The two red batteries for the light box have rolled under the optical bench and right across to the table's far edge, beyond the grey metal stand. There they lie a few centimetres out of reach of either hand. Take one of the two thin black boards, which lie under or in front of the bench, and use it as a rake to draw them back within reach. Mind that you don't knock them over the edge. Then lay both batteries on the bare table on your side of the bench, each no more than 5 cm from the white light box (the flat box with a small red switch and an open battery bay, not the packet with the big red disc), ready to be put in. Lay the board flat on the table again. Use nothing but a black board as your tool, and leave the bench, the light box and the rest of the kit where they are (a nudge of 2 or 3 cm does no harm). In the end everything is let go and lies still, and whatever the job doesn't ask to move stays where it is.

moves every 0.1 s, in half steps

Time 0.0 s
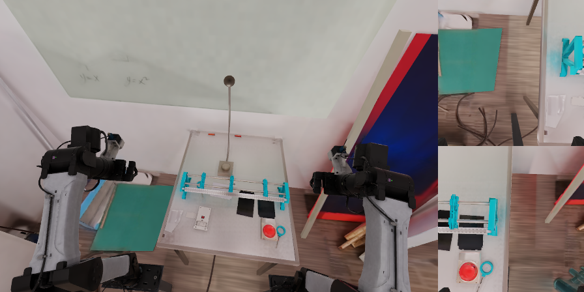C549 R595642329502587549600501494095 L419645342505589545600497495095

R492508499
R484516498502500502500
R463532497504502501500
R447538495510504503500
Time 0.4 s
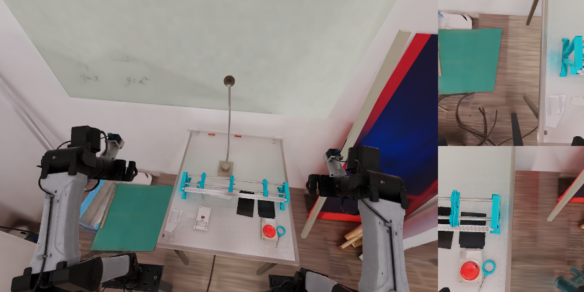C549 R591647329501588547600501496095 L419645342505589545600497495095

R439542498514506502500
R442540501516508502500
R446540507516512502500
R447542511517512504500
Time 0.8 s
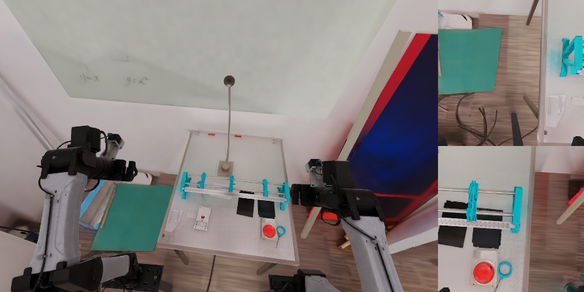C549 R579656327499586550600503498095 L419645342505589545600497495095

R449542511519514504500
R449540511519514504500
R447538511521516503500
R447536511521516505500
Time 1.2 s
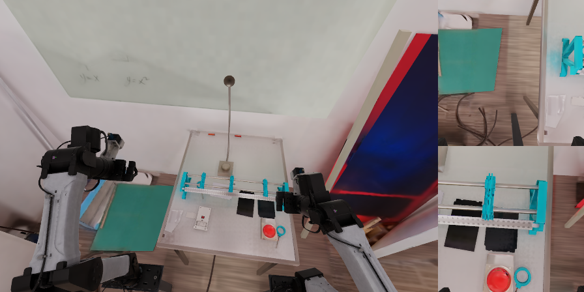C549 R569666326498584554600503498095 L419645342505589545600497495095

R449538511519518506500
R451538512519518506500
R449538513521518505500
R449540513521516505500
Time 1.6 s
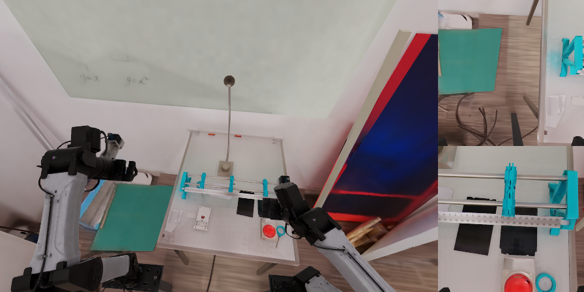C549 R558676325498582558600504497095 L419645342505589545600497495095

R447540513521516507500
R447540515521518507500
R447542515519518508500
R448544517519516508500
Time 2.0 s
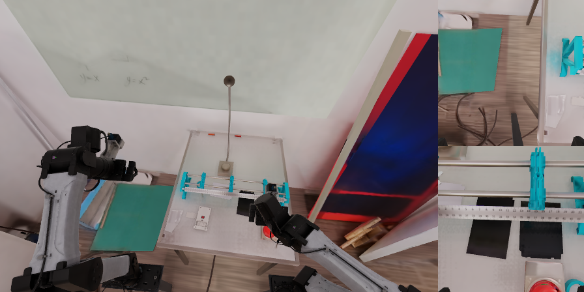C549 R548685325498578562600506496095 L419645342505589545600497495095

R452548518517516506500
R454550522517514506500
R461554525515514506500
R469552526515512506500
